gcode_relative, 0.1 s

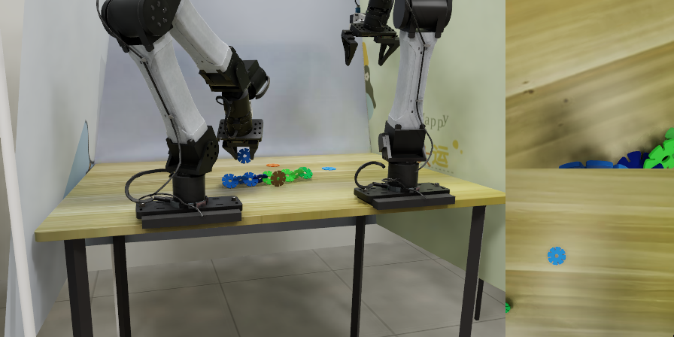R 274 -272 302, 43 0 -90, 0 -100 0, 94. L 211 74 74, 55 -22 -81, -36 -93 1, 38. Camera -812 306 262, 95 -24 -21, -24 -97 0

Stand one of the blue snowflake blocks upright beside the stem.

T1 G91 G1 X0.0 Y0.0 Z0.0 A0.0 B0.0 C0.0 S94.6
T2 G91 G1 X-15.5 Y-0.7 Z-2.9 A-1.2 B-3.1 C2.6 S32.4
